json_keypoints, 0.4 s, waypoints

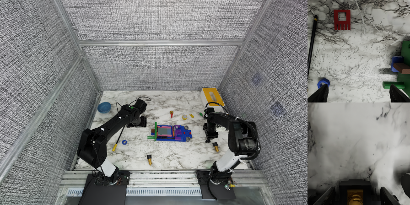R 277 -357 23, 0 -25 -97, -100 -2 0, 60. L 300 166 132, 26 0 -97, 1 -100 0, 80. Camera -138 52 897, 64 0 -77, 0 -100 -1
{"right": {"points": [276.5, -326.9, 138.8, 316.5, -356.5, 22.6, 236.8, -358.3, 23.0]}, "left": {"points": [269.2, 165.3, 248.1, 300.3, 115.8, 132.1, 299.3, 215.4, 132.1]}}

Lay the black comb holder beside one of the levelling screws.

{"right": {"points": [277.9, -327.2, 136.6, 318.5, -357.5, 20.7, 238.6, -359.7, 20.8]}, "left": {"points": [269.2, 165.3, 247.7, 300.3, 115.7, 131.7, 299.4, 215.5, 131.7]}}
